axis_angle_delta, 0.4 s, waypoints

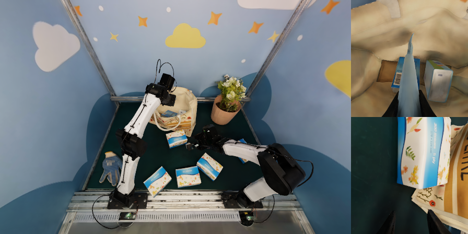R 335 -72 72, 47 52 -71, 71 26 66, 45. L 508 97 269, 59 -14 -79, -27 -96 -3, 24. Camera -53 64 798, 63 -1 -77, 0 -100 1

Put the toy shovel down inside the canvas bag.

right position: 2.0 0.4 2.8; rotation: 0.40 -0.87 -0.28 6.1; gripper: 4.4
left position: -3.0 0.4 -4.8; rotation: 0.34 0.94 -0.02 12.5; gripper: 0.0
